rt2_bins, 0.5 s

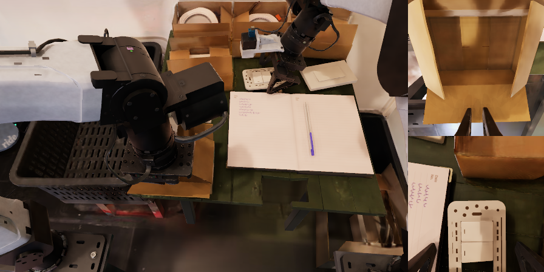R 439 -96 31, -6 41 -91, 99 16 1, 95. L 120 95 97, 0 -1 -100, 0 -100 1, 15. Camera -78 -1 552, 53 8 -84, 8 -100 -4

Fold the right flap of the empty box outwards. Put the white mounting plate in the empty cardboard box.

0 128 128 128 128 128 128 0 163 128 116 128 128 129 116
